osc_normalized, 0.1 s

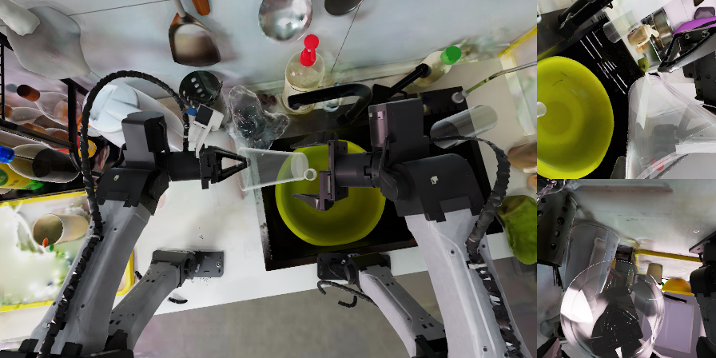R 227 -52 412, 8 80 -59, -98 -4 -19, 92. L 248 55 390, 12 -96 -27, -47 -29 83, 5. Camera 150 -4 873, 13 2 -99, 1 -100 -2

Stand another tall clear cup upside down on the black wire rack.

[-0.001, 0.012, -0.012, 0.001, 0.002, 0.005, -1.00, 0.000, 0.000, 0.000, 0.000, 0.000, 0.000, 1.00]
